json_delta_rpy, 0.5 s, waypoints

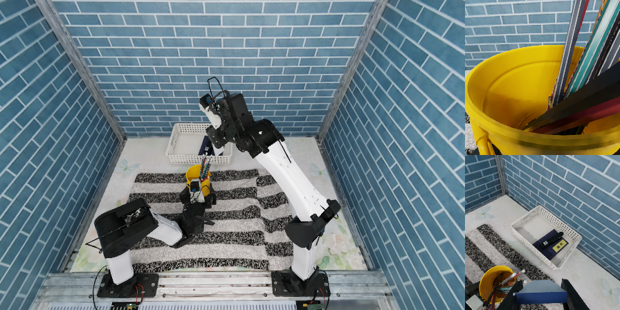R 388 -4 402, 71 46 -54, 63 -76 18, 41. L 339 76 120, 100 4 -9, 4 -100 0, 91. Camera -125 -60 871, 65 0 -76, 0 -100 0

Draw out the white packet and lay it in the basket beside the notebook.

{"right": {"grip": 0.33}, "left": {"position": {"x": 29.1, "y": 72.4, "z": 6.5}, "rotation": {"roll": 0.8, "pitch": 0.8, "yaw": -2.4}, "grip": 0.76}}
